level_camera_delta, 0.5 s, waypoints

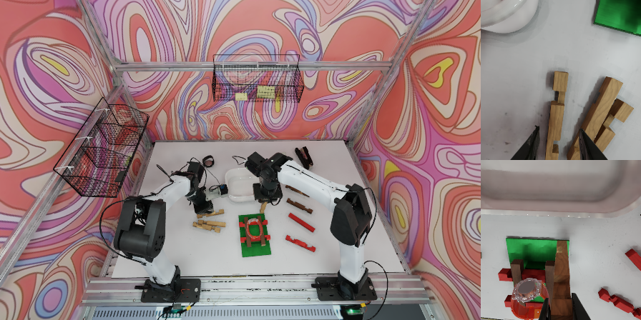R 98 751 411, -4 100 5, 99 4 10, 16. L -130 820 414, 34 94 4, 31 -7 -95, 33. Camera 885, 0 77 64, 100 0 0

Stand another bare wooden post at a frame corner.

R509511488494502495484 L490516502509512501501
